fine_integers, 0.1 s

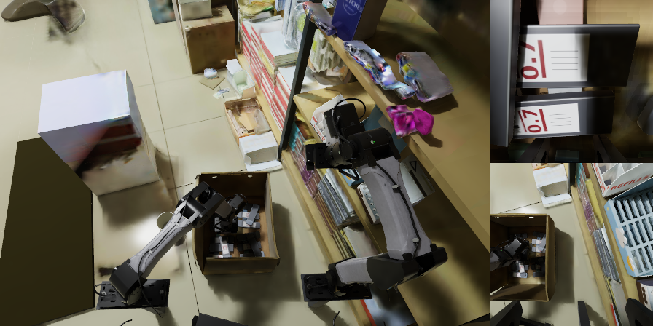R 282 -258 169, 48 0 -88, 0 -100 0, 92. L 311 37 -462, 1 -1 -100, 3 -100 1, 40. Camera -161 -7 837, 55 -3 -84, -4 -100 1
28171,-25832,16866,30443,49,7711,9200,31148,3744,-46193,31348,491,233,3960

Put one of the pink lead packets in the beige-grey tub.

28168,-25837,16872,30441,46,7713,9200,33569,3897,-45904,31578,623,2174,3874
